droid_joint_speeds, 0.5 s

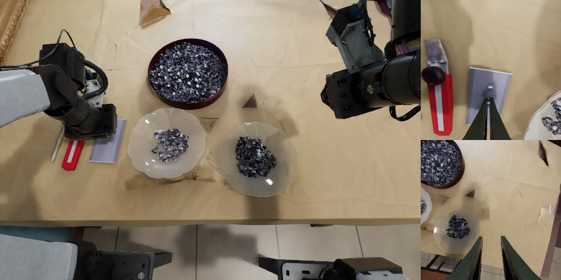R joints 4 73 67 -55 -2 -15, 309 -198 193, 47 8 -88, 32 -94 8, 32. L joints 8 94 52 -38 1 0, 301 271 25, 17 1 -98, 14 -99 1, 6. Camera 59 1 549, 40 3 -92, 4 -100 -2

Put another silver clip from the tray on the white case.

[0.00, 0.00, 0.00, 0.00, 0.00, 0.00, 0.66, 0.00, 0.00, 0.00, 0.00, 0.00, 0.00, 0.93]
